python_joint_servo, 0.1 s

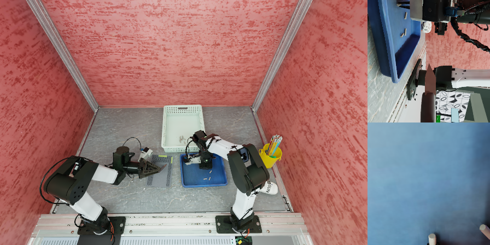R joints 26 103 63 -50 0 -62, 277 -174 16, 0 0 -100, 100 -5 0, 4. L joints -18 95 22 46 73 -65, 218 65 103, -5 -99 -14, 1 -14 99, 10. Camera -133 -58 888, 64 -1 -77, -1 -100 0
right.servo_j([0.446, 1.806, 1.106, -0.877, 0.000, -1.077])
right.gripper.move(0.004)
left.servo_j([-0.310, 1.665, 0.384, 0.804, 1.277, -1.131])
left.gripper.move(0.010)

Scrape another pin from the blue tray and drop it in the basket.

right.servo_j([0.441, 1.801, 1.115, -0.926, -0.002, -1.056])
right.gripper.move(0.000)
left.gripper.move(0.000)
